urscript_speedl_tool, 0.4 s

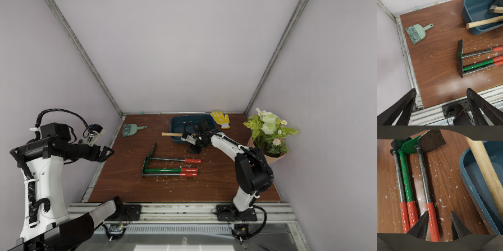R -3 696 384, -62 78 8, 30 14 95, 42. L -418 520 283, 15 85 50, 96 0 -28, 94. Camera 798, -1 77 64, 100 1 0

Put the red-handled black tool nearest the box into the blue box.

speedl(in_tool([0.008, -0.081, 0.065, 0.09, -0.01, -0.28]), a=5) # right
rq_move(136) # right
speedl(in_tool([0.000, 0.000, 0.000, 0.00, 0.00, 0.00]), a=5) # left
rq_move(0) # left
